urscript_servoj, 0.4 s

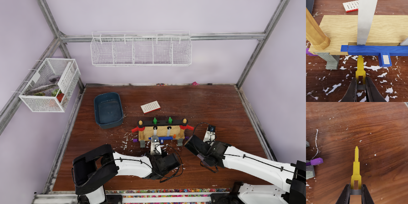R joints 51 70 42 -48 40 62, 227 -206 106, 61 -28 -74, -32 -94 9, 15. L joints -69 97 45 -14 -52 -61, 235 48 56, 81 4 -59, 5 -100 1, 15. Camera -121 63 886, 63 -1 -78, -1 -100 0
servoj([0.8817, 1.2190, 0.7298, -0.8381, 0.7043, 1.0799]) # right
rq_move(211) # right
servoj([-1.2050, 1.6919, 0.7828, -0.2389, -0.9031, -1.0570]) # left
rq_move(211) # left

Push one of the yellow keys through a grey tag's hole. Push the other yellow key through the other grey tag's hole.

rq_move(255) # right
servoj([-1.1590, 1.7060, 0.7832, -0.1745, -0.8808, -0.9825]) # left
rq_move(255) # left
